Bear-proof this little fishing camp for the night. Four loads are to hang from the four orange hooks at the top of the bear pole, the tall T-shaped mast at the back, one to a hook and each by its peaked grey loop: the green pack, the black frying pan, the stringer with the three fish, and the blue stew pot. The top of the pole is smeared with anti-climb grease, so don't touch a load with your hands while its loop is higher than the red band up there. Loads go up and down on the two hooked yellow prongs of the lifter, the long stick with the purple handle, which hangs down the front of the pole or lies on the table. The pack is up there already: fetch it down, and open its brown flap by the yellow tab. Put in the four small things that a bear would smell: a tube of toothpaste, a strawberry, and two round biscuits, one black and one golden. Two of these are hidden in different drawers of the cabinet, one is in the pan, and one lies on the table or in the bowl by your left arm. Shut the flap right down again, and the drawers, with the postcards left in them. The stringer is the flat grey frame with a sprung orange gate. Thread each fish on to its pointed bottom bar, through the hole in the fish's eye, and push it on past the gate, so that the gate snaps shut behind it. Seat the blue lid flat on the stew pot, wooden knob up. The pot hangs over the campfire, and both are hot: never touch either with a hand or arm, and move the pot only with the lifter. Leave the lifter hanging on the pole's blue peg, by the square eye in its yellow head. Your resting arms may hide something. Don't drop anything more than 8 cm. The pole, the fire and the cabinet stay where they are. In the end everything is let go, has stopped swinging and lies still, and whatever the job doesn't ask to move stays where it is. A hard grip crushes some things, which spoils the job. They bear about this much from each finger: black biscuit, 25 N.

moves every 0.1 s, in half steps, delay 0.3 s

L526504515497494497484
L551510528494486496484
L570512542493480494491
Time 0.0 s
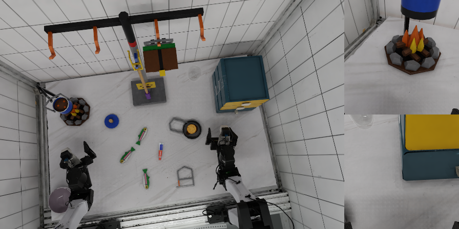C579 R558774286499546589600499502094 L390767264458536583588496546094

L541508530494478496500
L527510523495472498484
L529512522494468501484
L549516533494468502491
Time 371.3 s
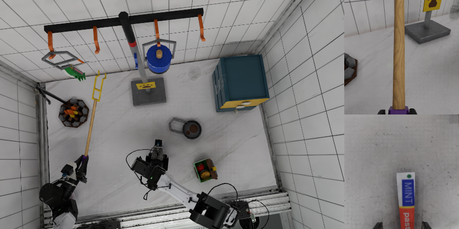C579 R485785257505586550600500490037 L406759253536527589593499463020

R511524500497496497500
R509516501
R511512500
R510510498
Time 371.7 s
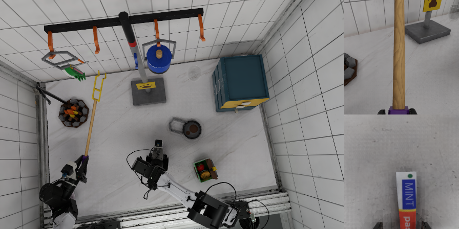C579 R485788257505586550600500490037 L406759253536527589593499463020

R512510497496498495500
R512510497494498496500
R510510498495498498500
R509508496
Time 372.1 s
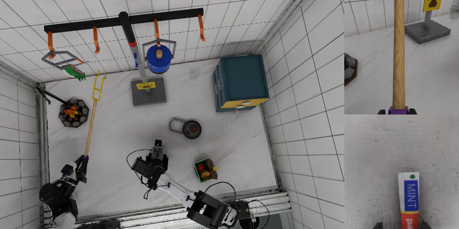C579 R485788258504586550600501491037 L406759253536527589593499463020

R507506497
hold
hold
hold
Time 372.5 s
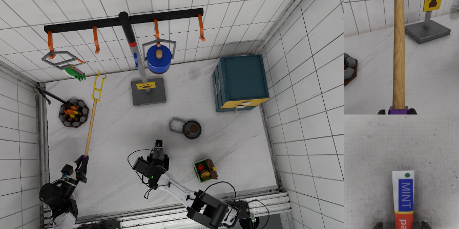C579 R486790257505587549600499492037 L406759253536527589593499463020

hold
hold
R498496501
R498496501
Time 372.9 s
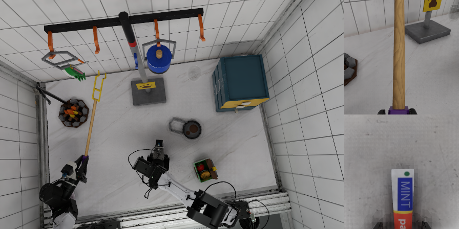C579 R486790257505588548600499492037 L406759253536527589593499463020

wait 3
R498496501502500499495
R498496501502500499495
R498498501502500499494
R499498503502500499494
R499498503502500499494
R499496503502500499494
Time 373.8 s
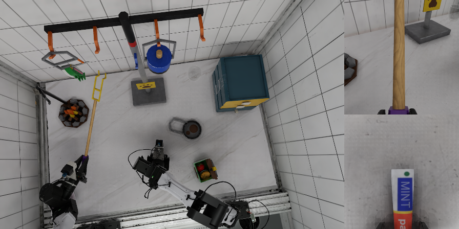C579 R486790257505588548600499492032 L406759253536527589593499463020

R499496503502500499494
R499498503502502499494
R499498503502502499494
R499498503500500500494
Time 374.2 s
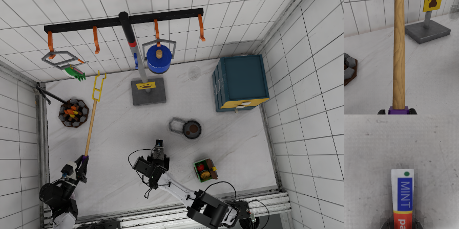C579 R486790257505588548600499492023 L406759253536527589593499463020

R499498503500502500494
R500500500500500500494
R500500500500500500495
R502502499500500500495
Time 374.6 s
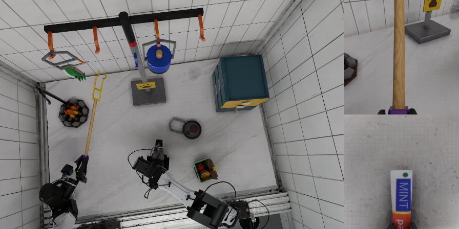C579 R486790257505587549600499492015 L406759253536527589593499463020

R502502499500500500495
R502502499500500500495
hold
R504470498499500498507
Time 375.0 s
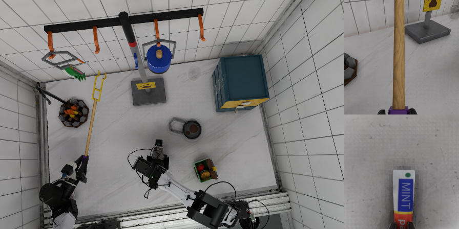C579 R486789257504587549600499492011 L406759253536527589593499463020

R504438498
R500398500
R498366501
R525366487498496496500
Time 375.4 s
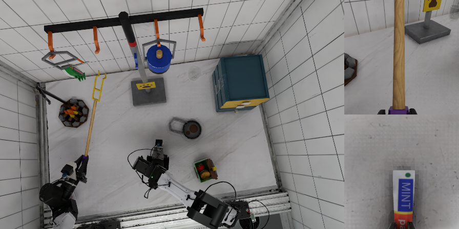C579 R486789257505587548600498492011 L406759253536527589593499463020

R558384468492492486500
R586424452485488476500
R594450446483484470500
R594464445480482469500
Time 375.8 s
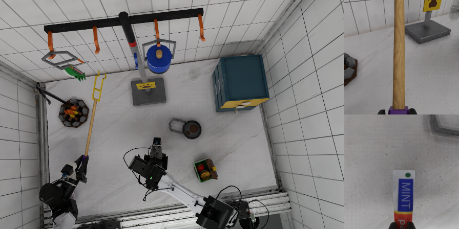C579 R485772258504587549600500492011 L406759253536527589593499463020

R571482457483486477500
R572486456482486477500
R576488454482486477500
R590484446478484475500
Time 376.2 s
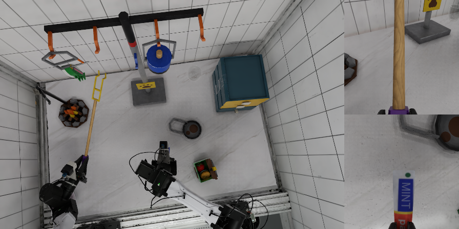C579 R497762252511589545599488498011 L406759253536527589593499463020

R567484458481486482500
R568488456480486483500
R575494451478484479500
R589496440475484476500
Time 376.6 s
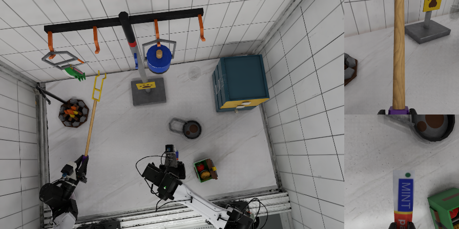C579 R507760246519589540597477505011 L406759253536527589593499463020

R569494453480488483500
R567496454478488483500
R564502455478488483500
R568506451475486482500
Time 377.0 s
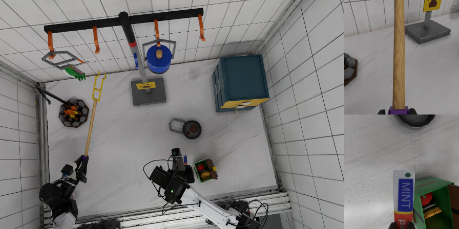C579 R517758241525590536594469512011 L406759253536527589593499463020

R563502453478488483500
R545500463482490488500
R539502468483492490500
R535504470483494492500
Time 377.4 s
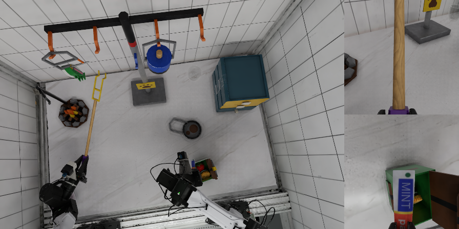C579 R526758237531590531591463519011 L406759253536527589593499463020

R537506469483494492500
R533504471486496493500
R532504473487496495500
R530504474487496495500
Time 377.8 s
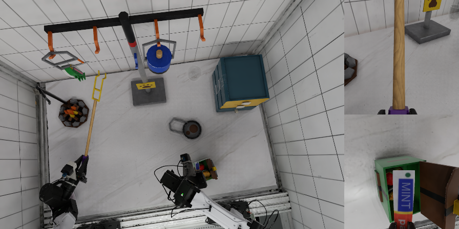C579 R530758234534590528588459524011 L406759253536527589593499463020

R530504474487496495500
R528502473487496495500
R522502475488498497500
R519504479488498497500
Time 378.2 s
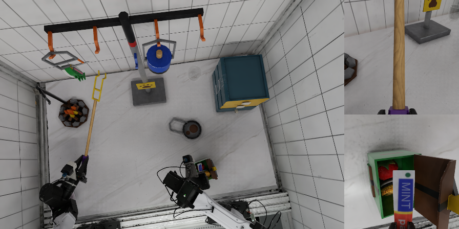C579 R533758233535590527587458526011 L406759253536527589593499463020

R515504480490498498500
R514504481490500498500
R514504481490500498500
R512502482491500499500
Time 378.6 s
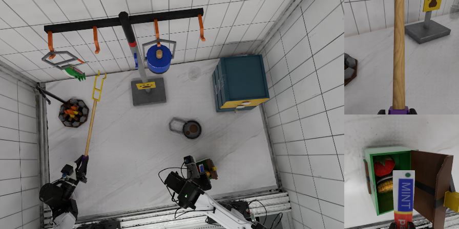C579 R535758232536590526586457528011 L406759253536527589593499463020

R511502484493500499500
R509500490
R504500494
hold
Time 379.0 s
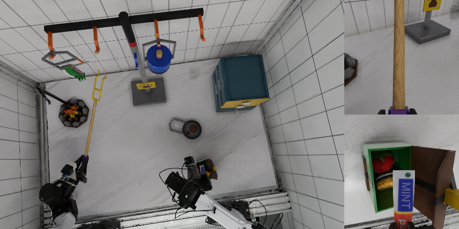C579 R536758230537590524586457529011 L406759253536527589593499463020

hold
hold
hold
R504520509495504498500
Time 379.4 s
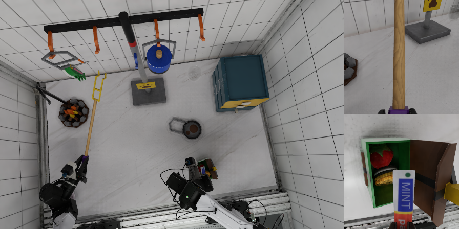C579 R536758229537590522586458530011 L406759253536527589593499463020

R509538516487508495500
R509552520482510495500
R498558520481508495500
R489542516488502498500
R488536514489502500500
R490534513492502501500
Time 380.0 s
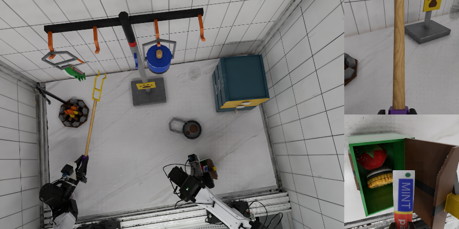C579 R540762231542590514585456528011 L406759253536527589593499463020

R493536514489504500500
R492528512494502501500
R491526510494502501500
R491524510494502501500
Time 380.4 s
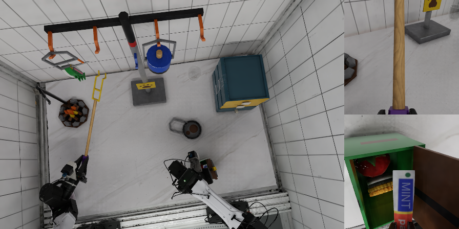C579 R540767232543590507586457528011 L406759253536527589593499463020

R493526509493502499500
R494526511493502499500
R492526512493502499500
R492520512
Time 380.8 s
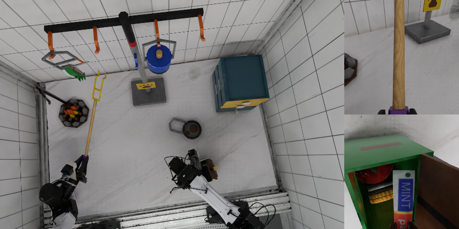C579 R540770233544590503586457529011 L406759253536527589593499463020

R491514510
R489508509
R489506509
R489506509
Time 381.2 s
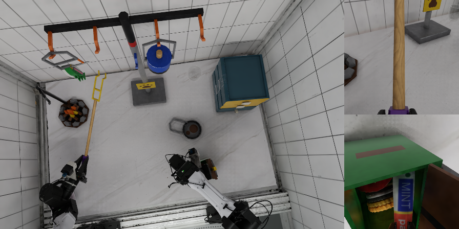C579 R541773234546589499585457529011 L406759253536527589593499463020

R489506509
R491504508
R491502508
R493500505
R495500504
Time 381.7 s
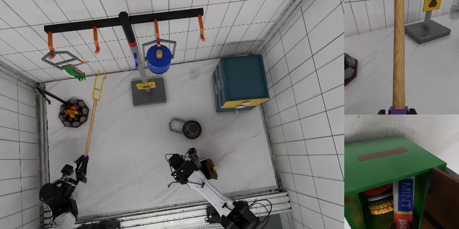C579 R540774234546589498585457530011 L406759253536527589593499463020

hold
hold
hold
hold
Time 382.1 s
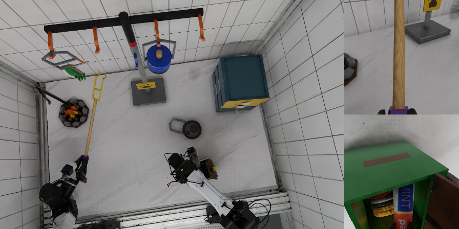C579 R539774235545589499586457529011 L406759253536527589593499463020

R501500497500500500514
R501500497500500500507
hold
hold
hold
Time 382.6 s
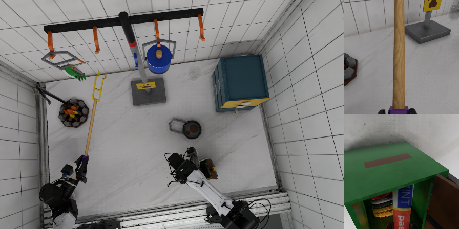C579 R539774235545589499586458529019 L406759253536527589593499463020

hold
hold
hold
hold
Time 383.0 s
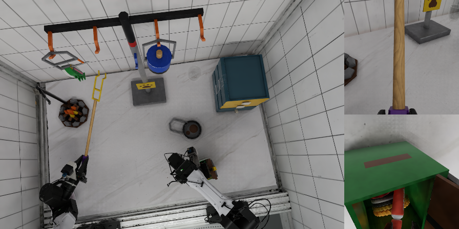C579 R539774235545589499586458529019 L406759253536527589593499463020

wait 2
R501480493508496503500
R502462488515492504500
R497442482523490508500
R495430478527488506500
R504450483520494500500
R511472491511498495500
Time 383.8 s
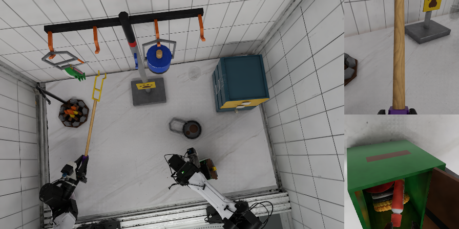C579 R538771234542591503586459530019 L406759253536527589593499463020

R514488498506502493500
R512492502506502493500
R509494501506502493500
R507494501504502494500
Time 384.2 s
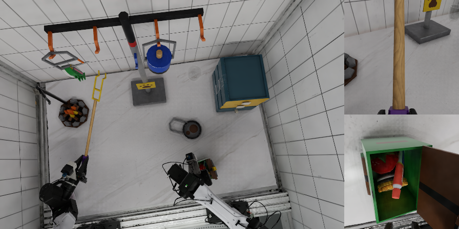C579 R537765231537592513587461531019 L406759253536527589593499463020

R507494501
R505496502
hold
hold
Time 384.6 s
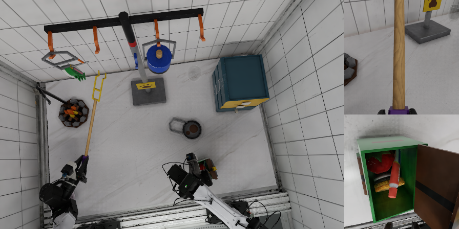C579 R538764231539591513586459530019 L406759253536527589593499463020

hold
hold
R481472486505490517500
R467442473511478535500
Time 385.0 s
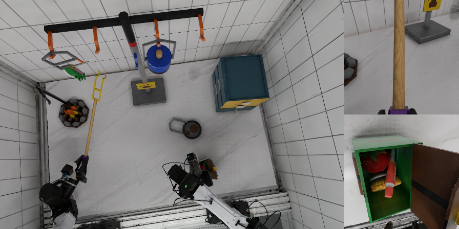C579 R538764231540590514586457529019 L406759253536527589593499463020

R487416471514470557492
R519406472509466572492
R568430475511468567492
R596462470513466555495
R590496472522462545492
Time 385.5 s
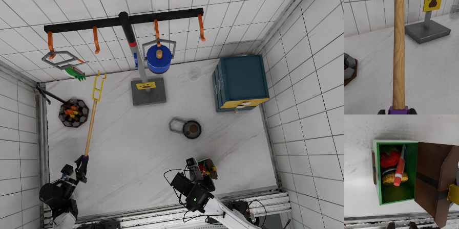C579 R536754229521595524590471534013 L406759253536527589593499463020

R574510479533460542500
R523510492528456529500
R477502508523448518500
R453492518519446514500
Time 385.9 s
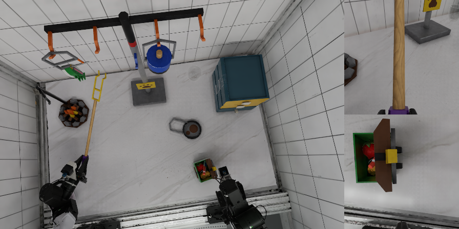C579 R558747224494593536596495529000 L406759253536527589593499463020

R462490518516464511500
R476492519515478509500
R480492519512484508500
R485494520512488508500
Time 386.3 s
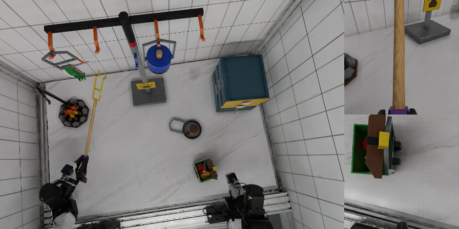C579 R561748221483590540591500540000 L406759253536527589593499463020

R487494516511492506500
R493496514508496503500
R495496509505498502500
R498496505
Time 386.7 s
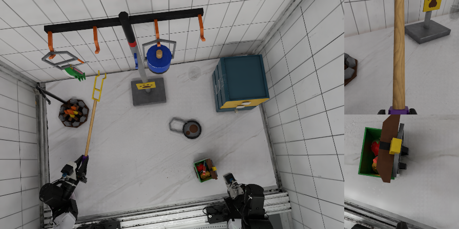C579 R559748222478589541588501547000 L406759253536527589593499463020

hold
hold
hold
hold
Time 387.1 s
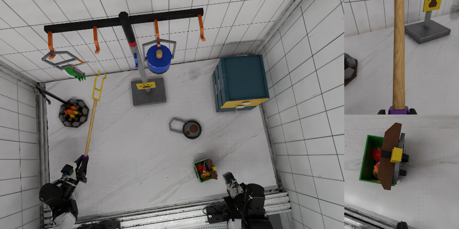C579 R558747224476587544588500548000 L406759253536527589593499463020

R496522515500504500500
R490542533502506499500
R486558539502506499500
R490554542504506498500
R493542540506506498500
R493536534504504498500
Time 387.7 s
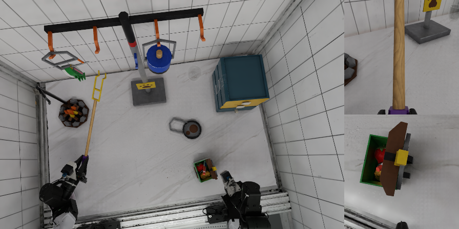C579 R556752225474587541586502550000 L406759253536527589593499463020

R498522525504506498500
R502510519504506498500
R504500514503516497500
R502500510501522497500
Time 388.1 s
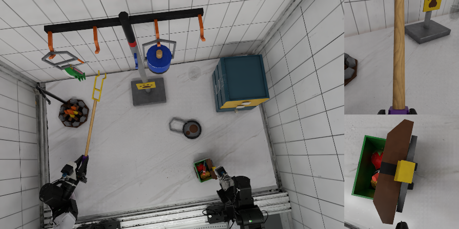C579 R553760229474587541586502551000 L406759253536527589593499463020

R491500508501522497500
R485500511501520497500
R477502512504516498500
R474504516504516498500
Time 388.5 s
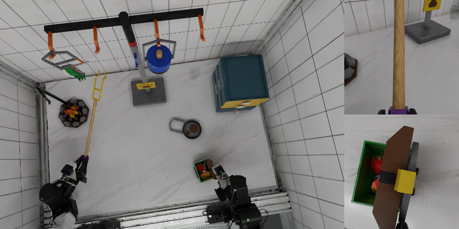C579 R551760230475587542587502549000 L406759253536527589593499463020

R471506514504514498500
R470508515504514498500
R471512514504514498500
R471516513504512500500
